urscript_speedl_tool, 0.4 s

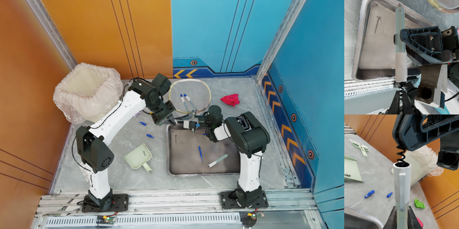R 3 762 462, -100 1 6, 4 -66 75, 14. L -11 692 410, 49 87 -7, 80 -42 43, 5. Camera 912, -2 84 55, 100 2 0

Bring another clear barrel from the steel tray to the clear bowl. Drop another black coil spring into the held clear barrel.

speedl(in_tool([0.000, 0.000, 0.000, 0.00, 0.00, 0.00]), a=5) # right
rq_move(255) # right
speedl(in_tool([0.002, 0.001, 0.002, 0.00, 0.00, 0.00]), a=5) # left
rq_move(255) # left
